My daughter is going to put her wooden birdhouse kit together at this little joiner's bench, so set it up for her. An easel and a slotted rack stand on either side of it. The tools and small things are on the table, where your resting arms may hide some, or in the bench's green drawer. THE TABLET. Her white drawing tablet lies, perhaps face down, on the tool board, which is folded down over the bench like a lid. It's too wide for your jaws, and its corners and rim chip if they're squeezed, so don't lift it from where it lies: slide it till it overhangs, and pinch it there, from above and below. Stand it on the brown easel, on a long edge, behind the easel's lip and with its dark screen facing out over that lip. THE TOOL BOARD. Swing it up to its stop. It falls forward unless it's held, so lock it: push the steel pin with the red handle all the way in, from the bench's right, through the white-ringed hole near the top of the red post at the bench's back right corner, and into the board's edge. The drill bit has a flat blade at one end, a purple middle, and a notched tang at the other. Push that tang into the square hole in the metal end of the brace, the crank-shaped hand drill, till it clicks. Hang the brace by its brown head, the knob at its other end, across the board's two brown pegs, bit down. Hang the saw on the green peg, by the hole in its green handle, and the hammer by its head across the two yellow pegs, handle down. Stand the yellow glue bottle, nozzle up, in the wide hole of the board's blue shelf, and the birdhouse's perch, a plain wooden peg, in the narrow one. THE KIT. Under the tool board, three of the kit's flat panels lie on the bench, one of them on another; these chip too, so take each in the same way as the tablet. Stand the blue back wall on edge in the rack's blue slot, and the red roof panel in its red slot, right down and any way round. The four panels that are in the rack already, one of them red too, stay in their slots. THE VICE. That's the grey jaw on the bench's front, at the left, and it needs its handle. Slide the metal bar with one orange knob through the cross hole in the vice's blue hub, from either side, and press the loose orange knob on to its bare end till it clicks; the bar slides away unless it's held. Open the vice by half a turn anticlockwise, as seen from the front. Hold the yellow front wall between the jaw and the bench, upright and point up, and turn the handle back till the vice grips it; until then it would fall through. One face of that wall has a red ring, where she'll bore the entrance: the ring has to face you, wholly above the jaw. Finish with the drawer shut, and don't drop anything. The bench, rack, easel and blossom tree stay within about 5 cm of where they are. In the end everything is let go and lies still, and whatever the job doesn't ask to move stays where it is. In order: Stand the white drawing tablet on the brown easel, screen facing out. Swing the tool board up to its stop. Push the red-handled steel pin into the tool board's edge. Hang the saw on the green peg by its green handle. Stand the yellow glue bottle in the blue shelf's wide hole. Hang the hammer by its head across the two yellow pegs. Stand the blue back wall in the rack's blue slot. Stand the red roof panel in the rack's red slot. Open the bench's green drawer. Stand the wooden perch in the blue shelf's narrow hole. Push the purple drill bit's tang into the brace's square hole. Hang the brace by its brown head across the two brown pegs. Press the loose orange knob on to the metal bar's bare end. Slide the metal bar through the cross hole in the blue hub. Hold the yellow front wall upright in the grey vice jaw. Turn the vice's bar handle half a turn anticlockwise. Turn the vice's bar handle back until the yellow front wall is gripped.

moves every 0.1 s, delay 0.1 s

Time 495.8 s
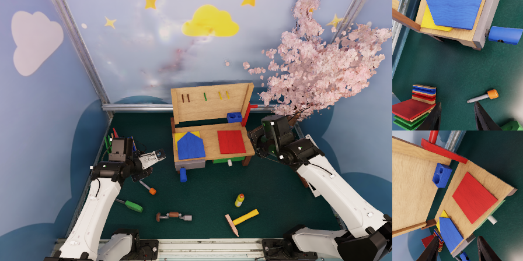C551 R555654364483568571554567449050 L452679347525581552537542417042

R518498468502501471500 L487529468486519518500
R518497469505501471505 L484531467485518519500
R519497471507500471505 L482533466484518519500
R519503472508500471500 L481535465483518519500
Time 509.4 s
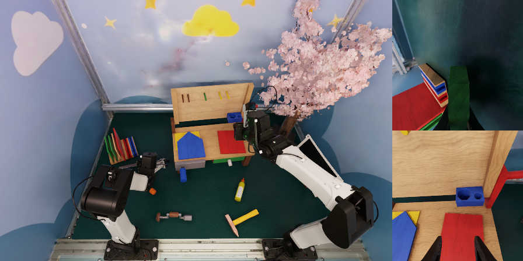C551 R547660383481554582598515513048 L434720373463561570517578440016

R515537452483510504507 L501500502
R515538453483510503500 L500500501500500500506
R515539454482511503500
R515541454482511503500
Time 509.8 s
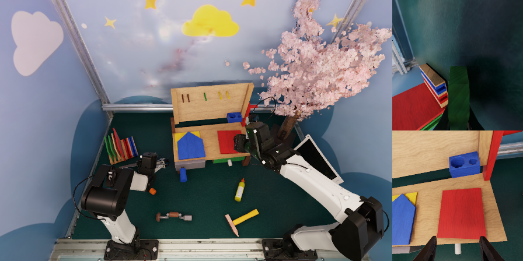C551 R549668372483564575598521504054 L434720374463561570517579441016

R515543455482511502500 L500500501500500500514
R515545455482511502500 L501500501500500500506
R515544457483510502500
R515544458483510503500 L500499501500500500507
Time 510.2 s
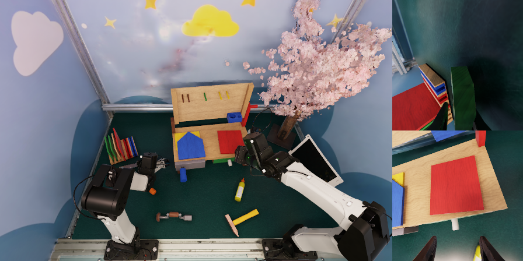C551 R551680361486575565597524493054 L434720373463561570517578440022

R514545459483510503500 L500499501500500500510
R511545459482509504500 L500499501500500500506
R510547461482509504500 L501499501500500500511
R509547462482509504500 L501499501500500500511
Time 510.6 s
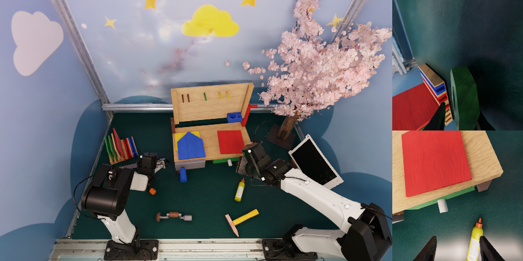C551 R553692353488583555595526482054 L434720373463561570517578440037

R509547463483508504500 L501499501500500500506
R508548466483508504500 L501499499
R508549470483508504500 L502499497
R507549473483509504500 L502499494
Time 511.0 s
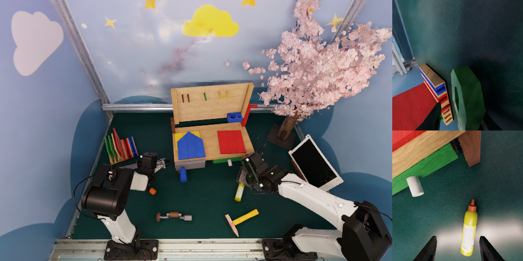C551 R555705345487590543592527472054 L435720374463561570517578440042

R506537479487507503500 L502499489
R506523484492505501500 L502499483
R505511489496503500500 L502496479499499500500
R506508490497502499500 L502493478497499499500
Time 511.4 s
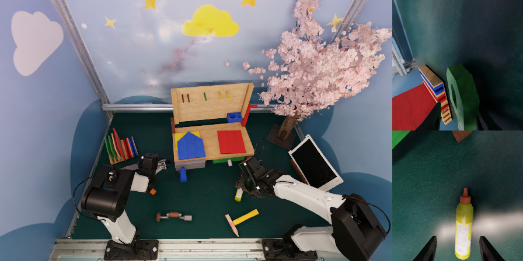C551 R554712342485592536590528466054 L436720371464562570516578440042

R507509488496502498500 L501487480494499497500
R508510487495502498500 L500484480489500496500
R508508488496501498500 L499487483484500494500
R506505491497501498500 L498490488480501492500
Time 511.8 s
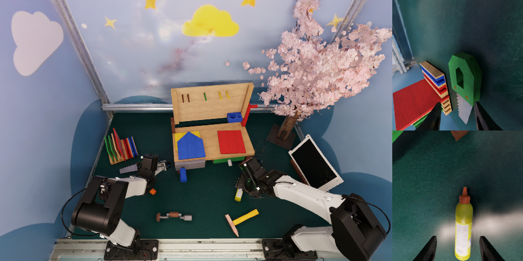C551 R555713341486593535589527464054 L438713368466566567518575436042

R504502494 L496500491475502490511
R502499497 L494508490471503489511
R501499499 L496513490469504488513
L499519488467505487508
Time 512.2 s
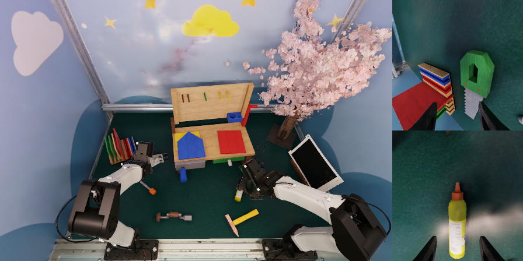C551 R556714339487593533589526463054 L435709372473580554525560424056

L500519486467506487511
L501516486468506487507
L502513483475505490500
L503511482476505490507
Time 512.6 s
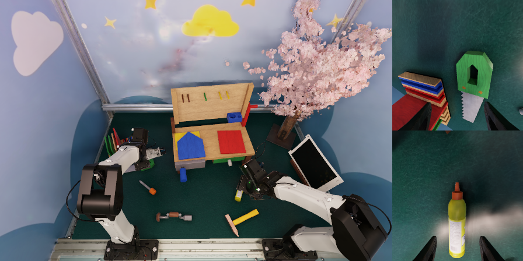C551 R556714339487593533589526463054 L434711375483592534529538412066

L502510481476505489507
L501508486478504490500
L500507487477504489508
L502507485475504489508
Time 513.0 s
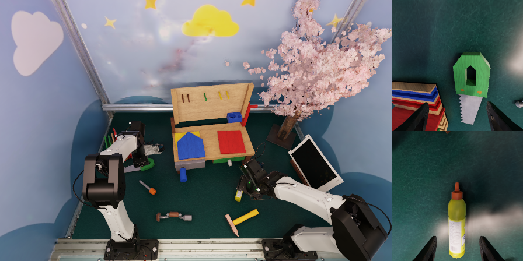C551 R556714339487593533589525463054 L433712376491598520529521407076

L502507484477504489500
L503506480482503492500
L504505475486503494500
L504503477490502495500
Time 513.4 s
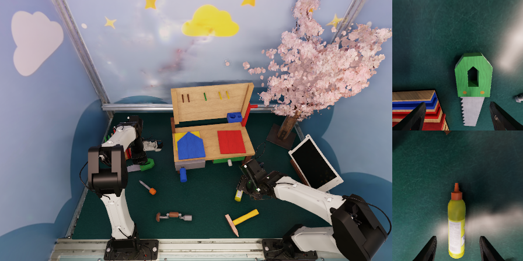C551 R557714339488593533589525463054 L433713376497600507528507404080

L503503483492502496500
L502503485494501496500
L501502488495501497500
L501502492496500498500
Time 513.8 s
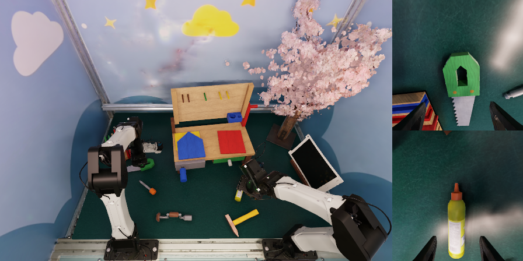C551 R557714339488593533589525463054 L434713373500600503527503404080

L501502494
L501502497
hold
hold
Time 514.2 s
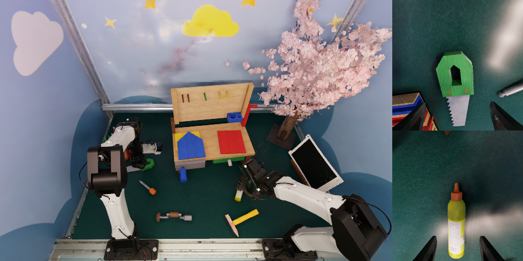C551 R557714339488593533589525463054 L434713372501600500527500404080

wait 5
R497510504498499501500 L501512501501496501500
R493520507497498502500 L502524501501491501500
R492526509496497502500 L503531501501491501500
R492527508496497502500 L504530504501491501500
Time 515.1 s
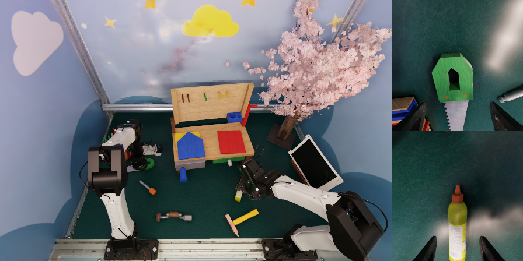C551 R556718340488594531590524462054 L434719370501600498531498405080

R492517508499497503500 L502520507503494501500
R492510507500497503500 L502512509504496501500
R494505504500498503500 L502506507504498501500
R496503502499498502500 L502503505503499501500
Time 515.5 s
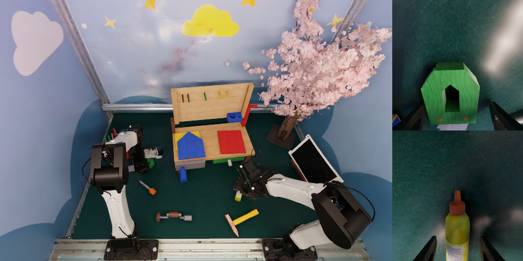C551 R555722342487594531590524463054 L434724371501600499536499407080

R497503500 L502502503
R498504499498498501500 L502501502
R498504499498498501500 L502501502
R498503500 L502501502
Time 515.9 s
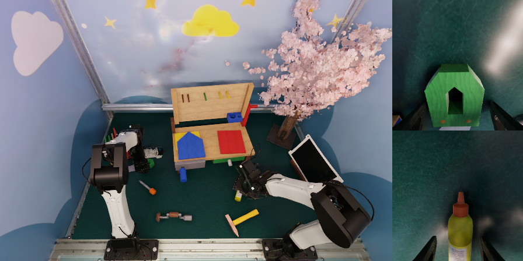C551 R554723342486594530590525463054 L434725372501600500536500407080

R499501500499499501460 L502501501500500501460
R499501500499499501460 L501501501500500501460
R499500500500499501465 L500501500500500501460
R499500500500500500475 L499500500500499501460
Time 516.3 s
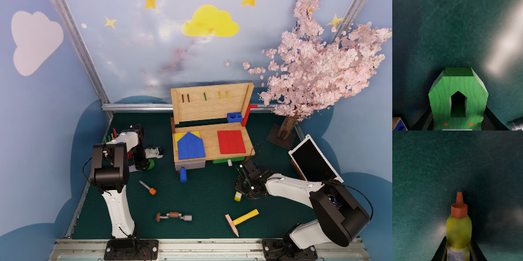C551 R554723342485594530590525464026 L435725372501600501536500407052

R499494500500500500475 L499497500500500501460
R500488500500500500475 L499494500500500501460
R500474502502500500490 L500483500501499500490
R500460504505499499490 L500473499
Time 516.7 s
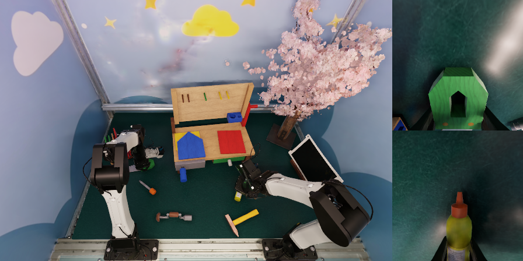C551 R554723342486595528590524464026 L435725372500600501537500407052

R499445511512498499490 L502459499505497497490
R499438515518497497490 L504446502510495495490
R502439518523497495490 L508436505516491492490
R504442520525496493490 L512435505520488489490
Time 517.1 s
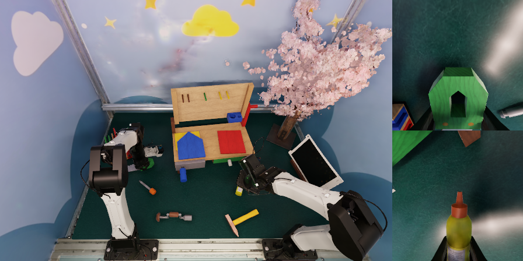C551 R553707345484590540591530470026 L436716372502600505540504408052

R506443524527497492490 L517441503520487487490
R505442528529498492490 L520447501520486486490
R503440530530498493490 L522450504521486485490
R501438533532497494490 L524449507523486485490
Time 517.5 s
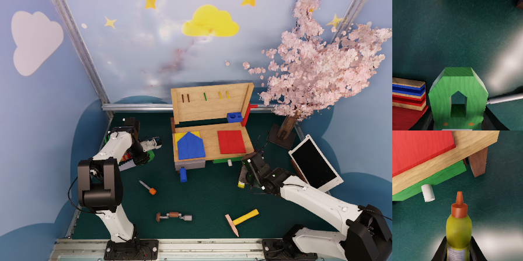C551 R554696350487581558594528482026 L440702370510597523553514417052

R500437535534497496490 L528447509524486485490
R498435536535497496490 L530445511525486484490
R499436536536498497490 L530446511525486484490
R501440536535498497490 L530446512526485484490
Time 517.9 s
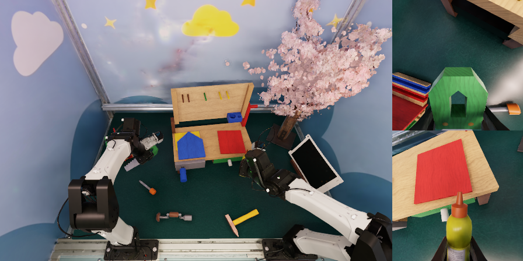C551 R554683359487563576596527495026 L448690370516589542566522428052

R501444535535498497490 L532446512526485484490
R501446534535498497490 L532444513527484485490
R500445534535498497490 L531443514528483485490
R499446534535498498490 L530443514528482485490
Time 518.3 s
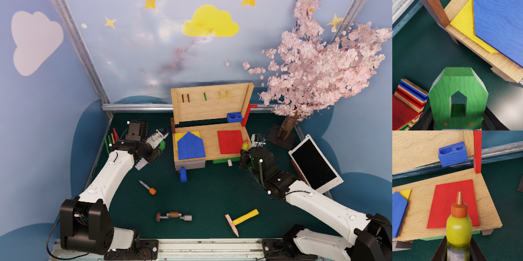C551 R553673368484541590597522507026 L459680370520578559577525441052

R498449534535498498490 L529443514528482485490
R497451532535497498490 L529442514528481485490
R496455523528497500490 L518450514524484487490
R494454521529496501490 L517449513524484487490
